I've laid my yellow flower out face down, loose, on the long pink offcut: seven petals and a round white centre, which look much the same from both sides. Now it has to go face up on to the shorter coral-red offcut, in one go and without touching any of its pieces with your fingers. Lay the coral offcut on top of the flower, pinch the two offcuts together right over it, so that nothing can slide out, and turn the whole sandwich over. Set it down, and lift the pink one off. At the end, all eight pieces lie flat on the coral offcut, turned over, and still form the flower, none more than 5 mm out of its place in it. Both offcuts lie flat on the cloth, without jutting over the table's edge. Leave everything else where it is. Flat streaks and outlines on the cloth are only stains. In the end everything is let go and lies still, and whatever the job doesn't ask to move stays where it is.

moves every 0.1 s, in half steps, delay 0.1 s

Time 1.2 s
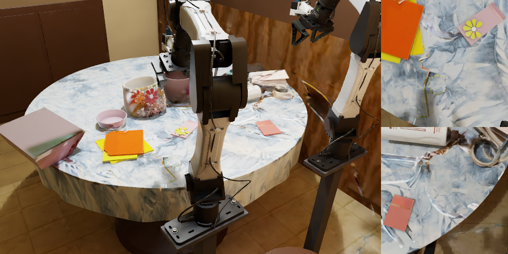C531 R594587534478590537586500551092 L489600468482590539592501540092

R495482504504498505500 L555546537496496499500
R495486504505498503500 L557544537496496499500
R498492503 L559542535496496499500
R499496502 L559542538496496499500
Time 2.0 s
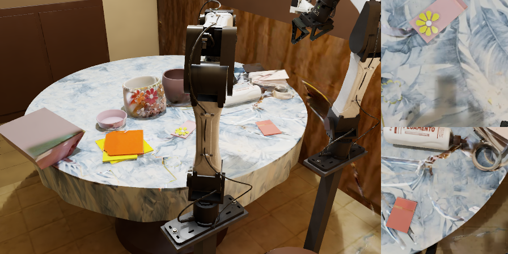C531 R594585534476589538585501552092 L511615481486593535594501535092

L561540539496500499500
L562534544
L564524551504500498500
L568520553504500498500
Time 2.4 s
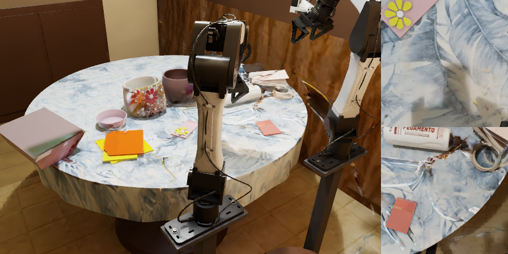C531 R594585534476589538585501552092 L522624485487595529595503532092

L568520553504502498500
L568522553504502498500
L568524553504502498500
L571524553502502497500
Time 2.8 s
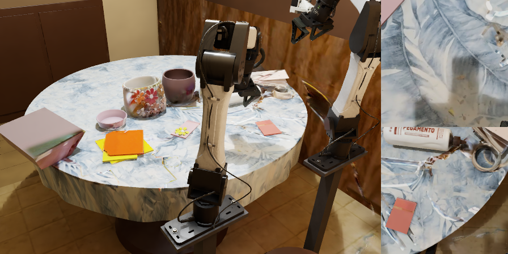C531 R594585534476589538585501552092 L533630492488595528596503529092

L571526553502502497500
L573526552503502495500
L574526551502504494500
L577526550502504494500
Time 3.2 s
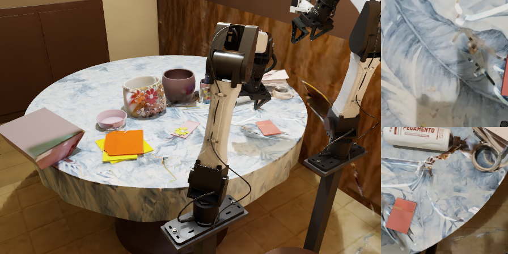C531 R594585534476589538585501552092 L543637499489596526596504526092

L578528548500504493500
L576530544497504493500
L555520530499502494500
L550516526500502493500
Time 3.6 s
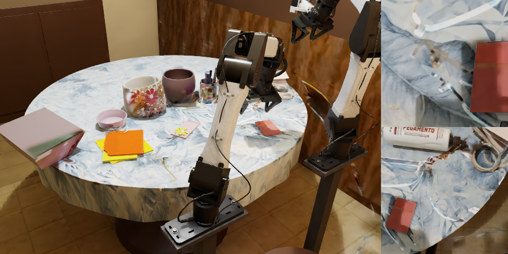C531 R594585534476589538585501552092 L553643506491596525597503523092

L548512525500502493500
L551512528500502493500
L549518521
L541516518498502496500
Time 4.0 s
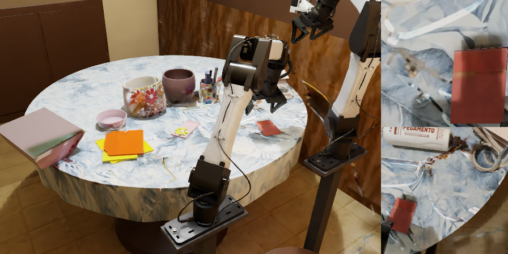C531 R594585534476589538585501552092 L559646509492597524597502522092

L533508515
L530504513
L528504512
L528506512501502496500
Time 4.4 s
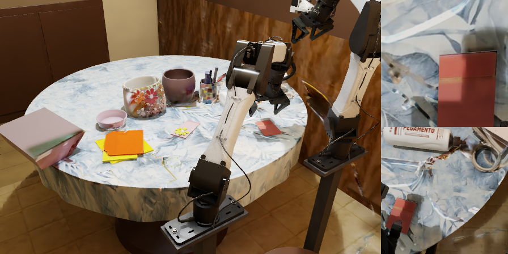C531 R594585534476589538585501552092 L562647511493597524598502522092

L529508510
L528508509
L524506507
L521502505
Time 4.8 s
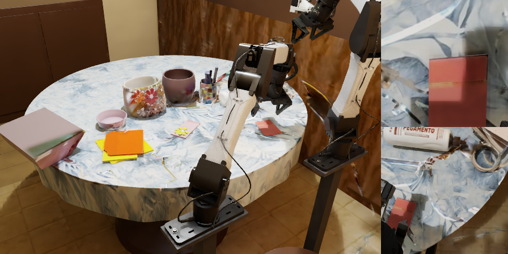C531 R594585534476589538585501552092 L564649513493597524598502521092

L517500504
L515500503
L515500503
L513500502
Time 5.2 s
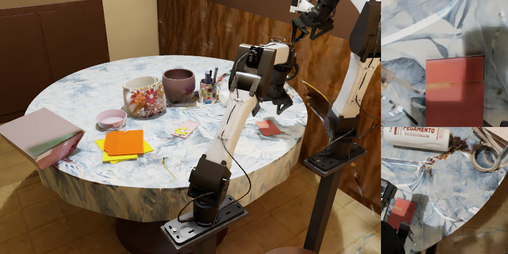C531 R594585534476589538585501552092 L565648513493597524598502521092

L512502501
L507502500
L504500501
hold
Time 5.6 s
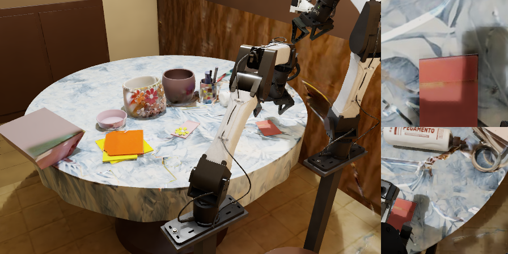C531 R594585534476589538585501552092 L566649513494597524598501521092

hold
hold
hold
L500518500
L503534499
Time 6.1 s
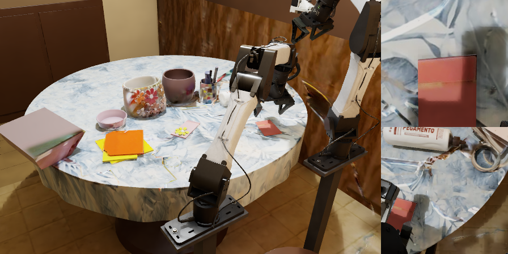C531 R594585534476589538585501552092 L566648513495597524598500521092

L502552497
L495564487493500503500
L493560486493500503500
L492552487493500503500
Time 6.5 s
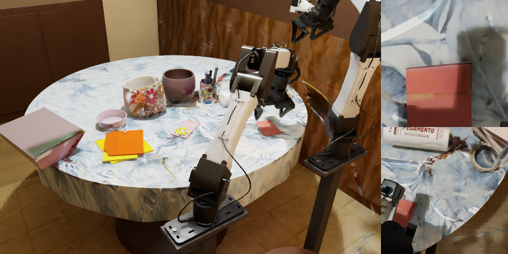C531 R594585534476589538585501552092 L568654514496596526598498521092

L492544487495500504500
L492540487495500504500
L492532487495500504500
L492532487495500504500
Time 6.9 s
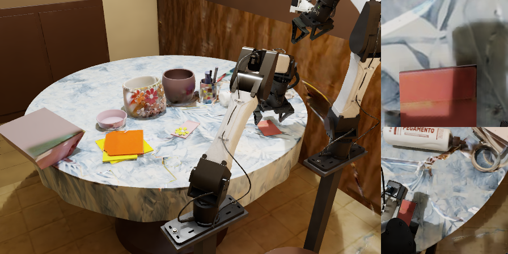C531 R594585534476589538585501552092 L568658514496597526598498521092

L491534489495500504500
L491534489495500504500
L492534487495500504500
L492530487495500504500
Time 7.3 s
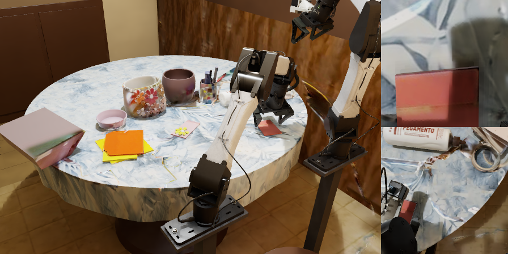C531 R594585534476589538585501552092 L568660514496597526598498521092

L490528486495500504500
L491524489
L491522489495500504500
L491520489
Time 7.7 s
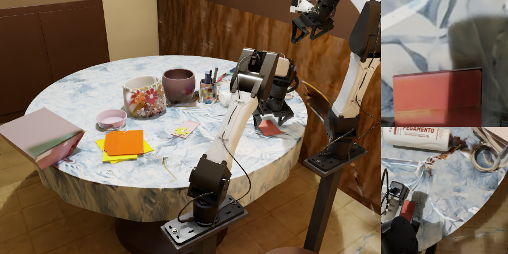C531 R594585534476589538585501552092 L568661514496597526598499521092

L491520489
L492516490
L494514491
L493514493
